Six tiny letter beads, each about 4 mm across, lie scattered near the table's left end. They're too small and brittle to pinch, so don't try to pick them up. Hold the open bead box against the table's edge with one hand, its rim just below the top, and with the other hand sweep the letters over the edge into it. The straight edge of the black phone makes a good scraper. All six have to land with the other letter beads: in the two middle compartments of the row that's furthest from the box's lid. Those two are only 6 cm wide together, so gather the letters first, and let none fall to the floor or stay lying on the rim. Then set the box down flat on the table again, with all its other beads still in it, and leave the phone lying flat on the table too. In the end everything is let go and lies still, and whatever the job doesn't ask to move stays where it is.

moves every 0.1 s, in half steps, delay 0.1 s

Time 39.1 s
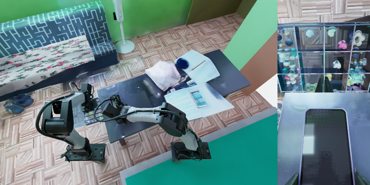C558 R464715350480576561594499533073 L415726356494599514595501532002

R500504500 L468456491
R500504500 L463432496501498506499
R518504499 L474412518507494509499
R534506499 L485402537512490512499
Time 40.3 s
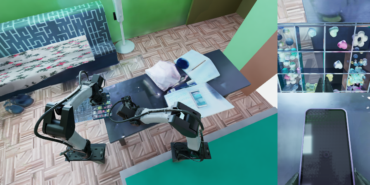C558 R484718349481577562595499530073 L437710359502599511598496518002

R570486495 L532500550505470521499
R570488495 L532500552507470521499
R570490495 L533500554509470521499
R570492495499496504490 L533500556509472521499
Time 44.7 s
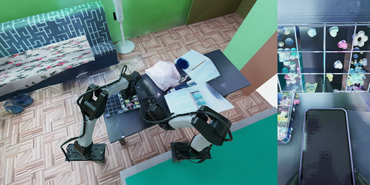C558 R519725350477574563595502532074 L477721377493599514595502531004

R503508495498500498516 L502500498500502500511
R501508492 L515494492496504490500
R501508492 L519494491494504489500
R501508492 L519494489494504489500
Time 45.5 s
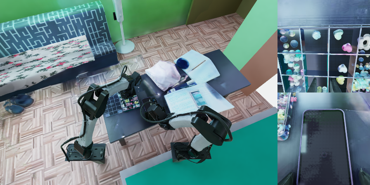C558 R520725350478575562595503531091 L476721378490598516595505532017

R494378499509500509500 L518384509523502478500
R498352498507502505500 L515374508525502478500
R485352510511502508500 L513392504521502481500
R475360520516502514500 L510416500516502483500
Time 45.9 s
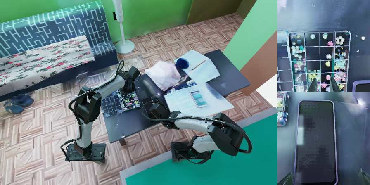C558 R525716345483581556595498532091 L478706379499596527595492531017

R474400518514502514500 L508448499508502489500
R476424518514502514500 L508468497505502493500
R477436520516502514500 L506476497503502493500
R476438518516502514500 L506476497503502493500
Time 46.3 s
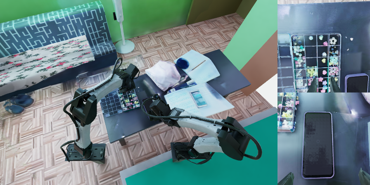C558 R525709345483581556595498532091 L478700380502595531594488531017

R476438518516502514500 L506476497503502493500
R477438520516502514500 L506476497503502493500
R485446519514504512500 L506478497503502495500
R494468511509502507500 L504486497
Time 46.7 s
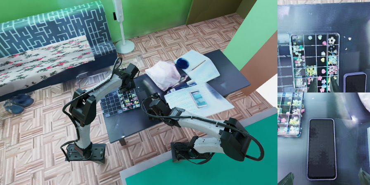C558 R522704346479578559595501532091 L479698380504595531594486530017

R499486506 L502494500
R500496502
hold
hold
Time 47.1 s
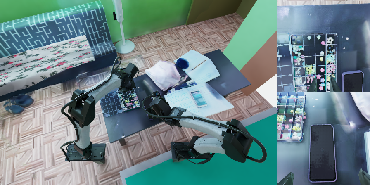C558 R522702347479576561595502531091 L479697379505595532594485530017

hold
hold
hold
hold
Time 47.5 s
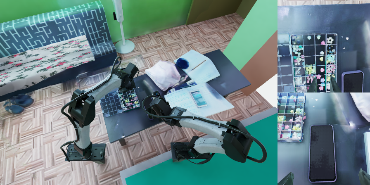C558 R522702347479576561595502531091 L479697379505595532594485530017

hold
hold
hold
hold
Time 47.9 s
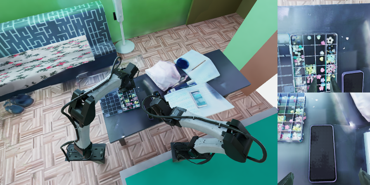C558 R522702347479576561595502531091 L479697379505595532594485530017

hold
hold
hold
hold
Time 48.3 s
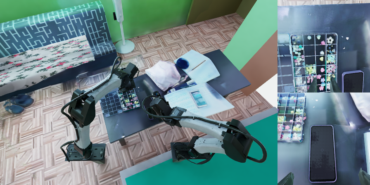C558 R522702347478576562595502531091 L479697379505595532594485530017

done
